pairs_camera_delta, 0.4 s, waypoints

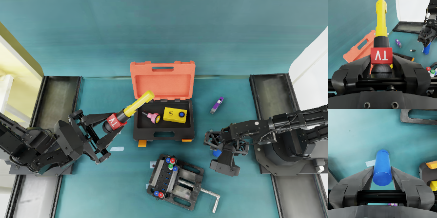R 223 154 803, 2 41 91, -96 -25 13, 33. L -138 37 595, 75 -47 46, 57 82 -10, 40. Camera 873, -2 -42 -91

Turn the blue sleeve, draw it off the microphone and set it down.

R: position x=-1 y=-1 z=-3 rotation rx=-0.1 ry=-0.1 rz=+0.1 grip=+24 | L: position x=+0 y=+0 z=+0 grip=-40
